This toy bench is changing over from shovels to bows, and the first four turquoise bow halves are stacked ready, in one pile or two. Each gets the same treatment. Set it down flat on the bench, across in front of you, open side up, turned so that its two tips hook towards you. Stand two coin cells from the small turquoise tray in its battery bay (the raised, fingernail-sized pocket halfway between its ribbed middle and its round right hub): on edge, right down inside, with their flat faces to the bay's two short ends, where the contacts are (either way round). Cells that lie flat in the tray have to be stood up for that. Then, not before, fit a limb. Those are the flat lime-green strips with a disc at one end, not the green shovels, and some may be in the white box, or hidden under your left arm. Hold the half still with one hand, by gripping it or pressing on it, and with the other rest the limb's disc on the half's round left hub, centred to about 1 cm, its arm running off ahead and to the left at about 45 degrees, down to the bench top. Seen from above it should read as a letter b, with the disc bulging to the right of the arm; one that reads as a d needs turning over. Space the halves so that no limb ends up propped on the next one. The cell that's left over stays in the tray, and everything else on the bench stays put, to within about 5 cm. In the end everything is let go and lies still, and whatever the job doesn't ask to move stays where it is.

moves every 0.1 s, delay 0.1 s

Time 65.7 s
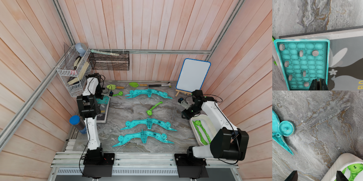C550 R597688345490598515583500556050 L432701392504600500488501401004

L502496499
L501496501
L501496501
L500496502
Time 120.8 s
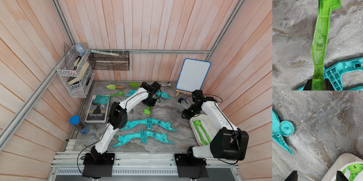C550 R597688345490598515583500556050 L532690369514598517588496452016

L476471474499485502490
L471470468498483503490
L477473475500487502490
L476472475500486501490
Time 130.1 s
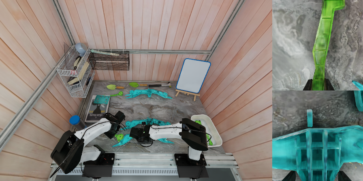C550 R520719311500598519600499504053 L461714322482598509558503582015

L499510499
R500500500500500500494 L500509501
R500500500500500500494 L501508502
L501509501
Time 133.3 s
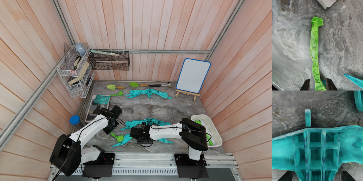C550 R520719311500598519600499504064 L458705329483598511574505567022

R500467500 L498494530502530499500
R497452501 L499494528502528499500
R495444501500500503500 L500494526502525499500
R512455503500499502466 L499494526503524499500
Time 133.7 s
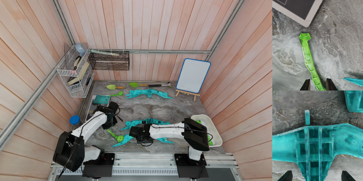C550 R520713312502598518600498504064 L456705334486598513587506549022

R532472503500499499466 L499494526503523499500
R548484504500498497481 L499494526503522499500
R538491504499498497500 L501494521503516499500
R535491505500497498500 L501494521503516499500
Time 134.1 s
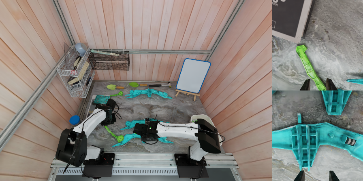C550 R530704312502598519600497504030 L455705340489598514596506529022

R534491506500497499500 L500494522503517499500
R543491506500496498500 L498494526504518499500
R545489508501497499500 L498494527504520499500
R545490507501496498500 L498493527504521498500
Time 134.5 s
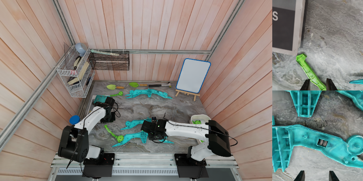C550 R540703314503598518600496504030 L454705343491598515599506516022

R546491506501495498500 L498493527504521498500
R532493504500495498500 L500493522504516498500
R532493504500495498500 L500494522504516499500
R534494505500495498500 L500494523504517499500
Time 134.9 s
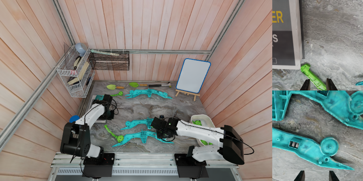C550 R553701316504598519600495505030 L452704348494599516600506499022

R544494505500495497500 L498494526504518499500
R532493503500495498500 L499494522504514499500
R531494502500494498500 L499493522504515499500
R535495503500494497500 L499493523504516498500
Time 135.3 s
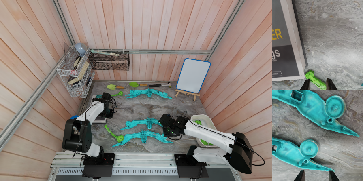C550 R564700317506598520600493507030 L451704353497599516598506483022

R544495503500495497500 L498493526504518498500
R546493503500494497500 L498494526503519498500
R544494503499492497500 L498494525503520499500
R543495503499491497500 L498494525503521499500
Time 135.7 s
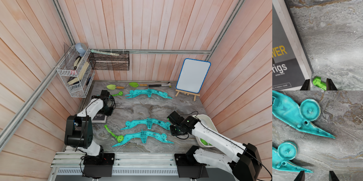C550 R580698320509597521599490504030 L450704359500599517594506467021

R527497500498491499500 L499495518503516498500
R525497499498490499500 L499495517502516498500
R527497501498489500500 L499495518502516498500
R536496503499491500500 L499495522502518498500
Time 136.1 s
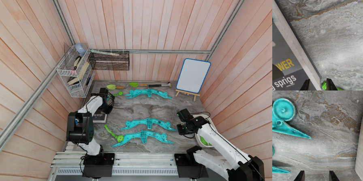C550 R592697320513597519599486506030 L449703363503599517588506453021

R523496502500491501500 L500496517502514498500
R521496503500489501500 L499496516502515498500
R524496505501488501500 L499495517502516498500
R535494508502491501500 L498495521502518498500
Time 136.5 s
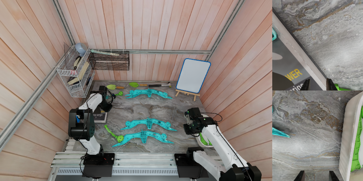C550 R603697320515597517598484507030 L448703367505599516580505441021

R521494509503490501500 L499495517502514498500
R520493513504488501500 L500496516502515498500
R524490517505488501500 L499496515501516498500
R536488518506491501500 L498496520501518498500
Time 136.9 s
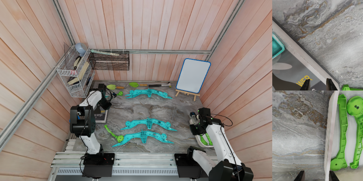C550 R612698319515598514598483510030 L447703371507599516572506431021

R539485522507491500500 L497496521501519498500
R539485523508489499500 L498496520501520498500
R540485523508489498500 L498496518501520497500
R527487520508490499500 L500497512500515497500
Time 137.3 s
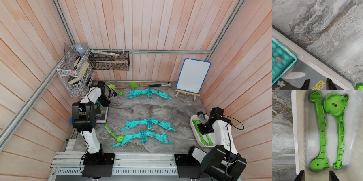C550 R628697320515598513598484510030 L445702378509599514557507418021

R528486520508490498500 L500497512500515497500
R531486520508491498500 L500497513500516497500
R540485521508492498500 L499497517500518497500
R530487519508493498500 L499498512500513497500
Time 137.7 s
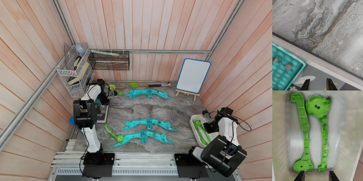C550 R638696322516598514597482514030 L444702382511599512544506411021

R516488517508493499500 L499498514500517497500
R503489514507494499500 L498498516499521497500
R501489513507495500500 L496497524500526497500
R501489513507496500500 L495499523499528497500
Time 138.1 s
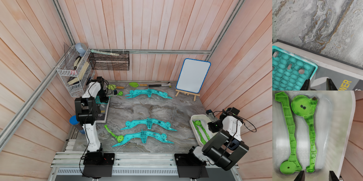C550 R642695323516597516597481517030 L443701389513599511528507404021

R501489512507497500500 L496499519498528497500
R501491511506498500500 L498499515498526497500
R500494507504499500500 L500499509497522497500
R499497503 L500503502496517496500
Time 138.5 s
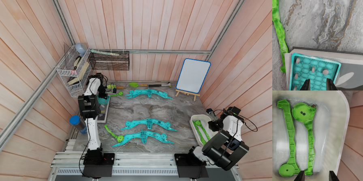C550 R642693326516596521596480518030 L441701397514599508503507400021

R500498501 L499506499495512496500
L498508498495508496500
L498508499496507496500
L499508500496506496500
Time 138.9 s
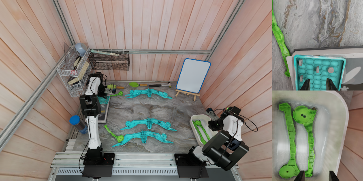C550 R642693326515596522596481518030 L439703398515599503493504400021

L499507500496506496500
L499507501497505496500
L500505498497503496500
L502503496497501497500
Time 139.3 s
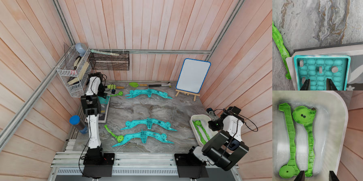C550 R642693326516596522596480518030 L438705399515599500487502401021

L503501497498500497500
L503501498499500497500
L503501499499500497500
L503501499499500497500
L503501499499500497500
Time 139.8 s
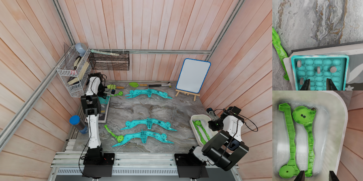C550 R642693326516596522596480518030 L438705399516599499487501401021

L502501499
hold
hold
hold
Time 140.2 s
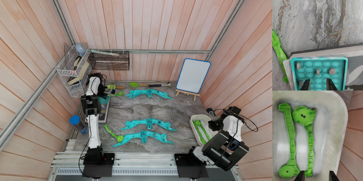C550 R642693326516596522596480518030 L439705398518598499487501401021

hold
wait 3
R500515500 L501504501
R501530500 L501508501
R500540499 L502511502
